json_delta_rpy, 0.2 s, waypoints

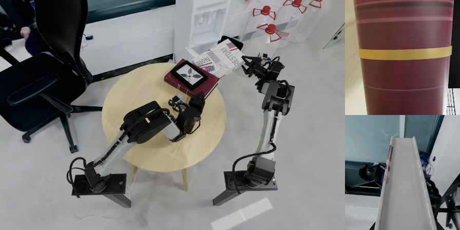R 637 -390 42, 72 70 2, 7 -4 -100, 40. L 380 -130 68, 90 -44 -6, 5 -4 100, 42. Camera -181 39 899, 49 -3 -87, -3 -100 2

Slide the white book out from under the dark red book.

{"right": {"position": {"x": 16.5, "y": -42.5, "z": -10.0}, "rotation": {"roll": 2.8, "pitch": 6.2, "yaw": -6.5}, "grip": 0.00}, "left": {"position": {"x": 8.0, "y": 3.6, "z": -4.9}, "rotation": {"roll": -0.1, "pitch": 6.5, "yaw": 1.5}, "grip": 0.00}}
